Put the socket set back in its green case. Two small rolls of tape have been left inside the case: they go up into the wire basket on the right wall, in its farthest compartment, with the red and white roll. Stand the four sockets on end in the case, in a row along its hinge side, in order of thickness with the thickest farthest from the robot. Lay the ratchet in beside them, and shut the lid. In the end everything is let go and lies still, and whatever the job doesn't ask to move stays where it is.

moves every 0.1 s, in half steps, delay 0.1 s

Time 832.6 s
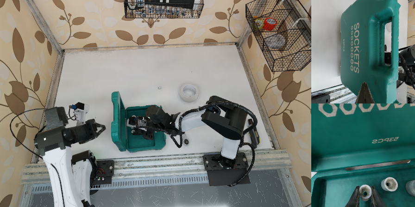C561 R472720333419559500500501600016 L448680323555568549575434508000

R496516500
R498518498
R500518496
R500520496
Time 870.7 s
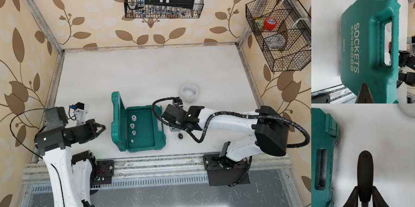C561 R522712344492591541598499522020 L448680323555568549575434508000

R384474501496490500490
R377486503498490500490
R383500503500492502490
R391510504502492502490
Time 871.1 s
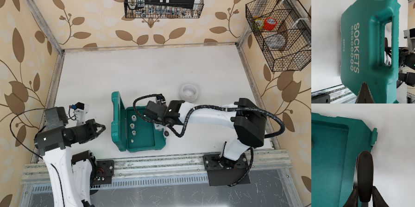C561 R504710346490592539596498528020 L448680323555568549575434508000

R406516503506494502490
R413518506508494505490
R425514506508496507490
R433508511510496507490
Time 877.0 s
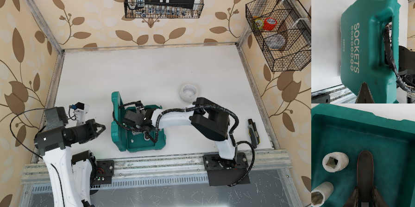C561 R484726347486589543594499533020 L448680323555568549575434508000

R502504496498500500514
R502502498500500500511
R496500500
R494500500
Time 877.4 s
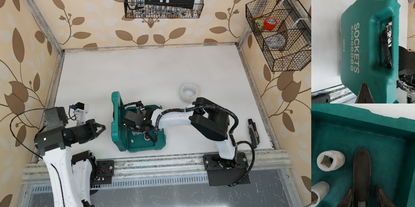C561 R485726347488590543594497533031 L448680323555568549575434508000

R494500500
R494480498
R494460496
R494442494
R492424495500500506500
R482404499503500512500
R474388502507502519500
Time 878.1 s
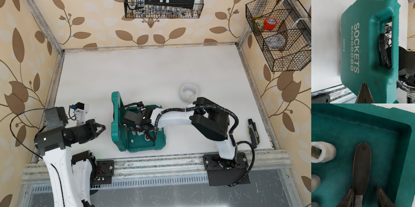C561 R489725345496592538594490533032 L448680323555568549575434508000

R485390517508498523505
R502398530510494525505
R524408548510488527510
R543418563510484525507
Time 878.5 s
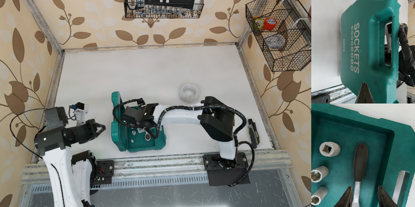C561 R493716346494592538593492535039 L448680323555568549575434508000

R554422576512480525512
R552422584518476529508
R554424588524472532511
R553426592528470532508
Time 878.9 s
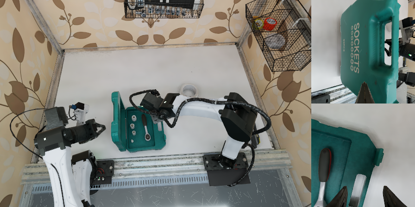C561 R510712356491593536592494539053 L448680323555568549575434508000

R547430594532468532507
R541432593536468533500
R530436584540470531500
R520434580542472529500
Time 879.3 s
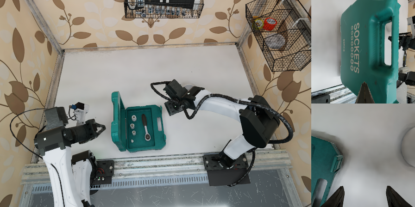C561 R526711366482591538589499546059 L448680323555568549575434508000

R507432573542474529500
R499430570542478527500
R490430559538482525500
R482432551536484523500
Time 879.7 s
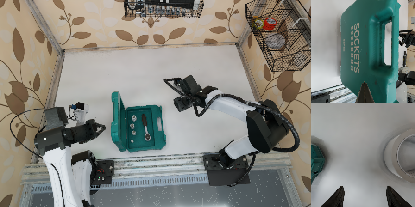C561 R532711372475588541585500552059 L448680323555568549575434508000

R475432544535488521500
R475434540531492520500
R473434538531494518500
R475434536529496518500
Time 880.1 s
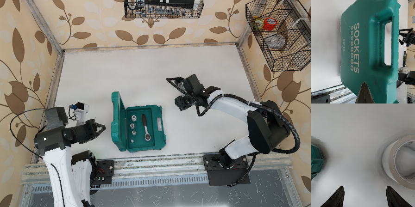C561 R532711373472587542583500555059 L448680323555568549575434508000

R477436536529498518500
R477436536529498518500
R479442535527498516500
R482458527519498513500
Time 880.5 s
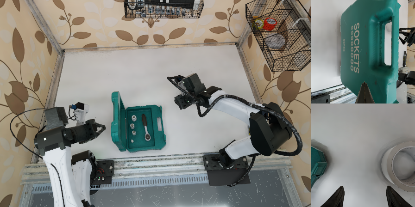C561 R530706375468582548583500556059 L448680323555568549575434508000

R489476519511500509500
R491488513508500505500
R495492508
R498496504
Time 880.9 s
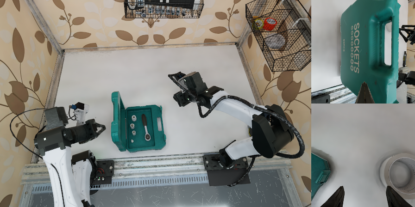C561 R529703377465578552583500557059 L448680323555568549575434508000

hold
hold
hold
L484498523498474500500
L466496548494448502500
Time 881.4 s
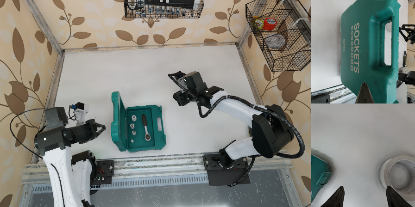C561 R529703378465578552582500557059 L448680324554568549574434511000

L476492554500444504500
L488490555504446504500
L519486548510460501500
L539480543512468499500
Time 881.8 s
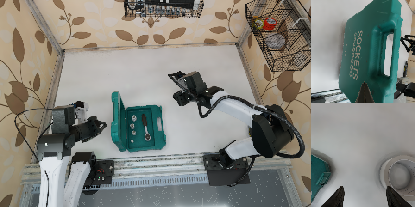C561 R529703378465578552582500557059 L451680327546570554575436519000

L568480535512482499500
L586482530510490499500
L600494528506494502500
L607502524504496506500
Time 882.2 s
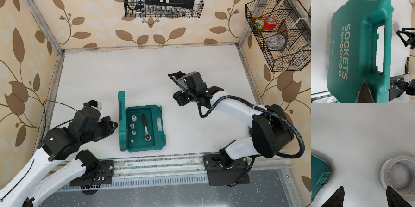C561 R529703378465578552582500557059 L465680326547573551579440512000

L601510524503494512500
L597512523503494514500
L589522523503492518500
L583532518502494524500
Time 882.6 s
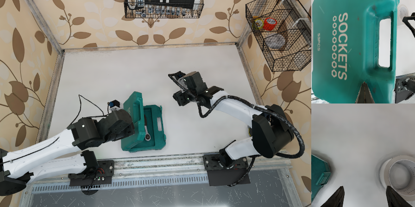C561 R529703378465578552582500557059 L480687327537581546588453511000

L573542515502494530500
L567550515501496534500
L555558514503496538500
L549558514503496540500
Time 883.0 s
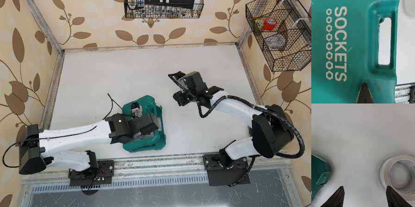C561 R529703377465578552582500557059 L492698328520589542596473511000

L543558511503498536500
L537556511503498534500
L527548510504498528500
L521540510504498522500
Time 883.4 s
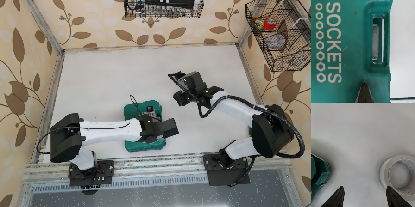C561 R529703377465578552582500557059 L501709328504592539599491511000

L509528509507498517500
L501520508507498515500
L497514508507498513500
L495512508507498511500
